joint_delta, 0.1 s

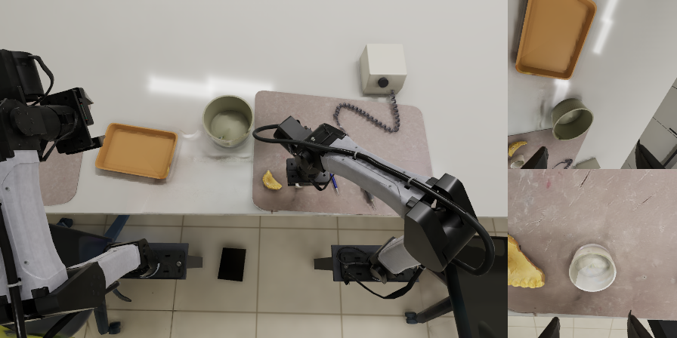R joints 42 99 69 -62 1 40, 220 -108 75, -1 -1 -100, 5 -100 1, 49. L joints 12 76 98 -84 6 -94, 274 347 316, 49 -1 -87, 85 26 47, 65. Camera -2 16 871, 30 1 -95, 1 -100 -1

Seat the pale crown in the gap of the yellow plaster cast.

done
